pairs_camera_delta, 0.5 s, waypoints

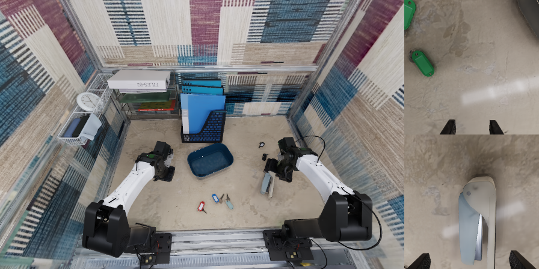R 353 198 849, -8 49 87, 90 41 -14, 78. L -173 203 837, 6 42 91, 97 17 -15, 34. Camera 892, -1 -62 -78

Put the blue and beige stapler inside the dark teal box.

R: position x=-1 y=+56 z=+62 rotation rx=-18.3 ry=+0.0 rz=-0.9 grip=-1 | L: position x=+0 y=+0 z=+0 grip=+1
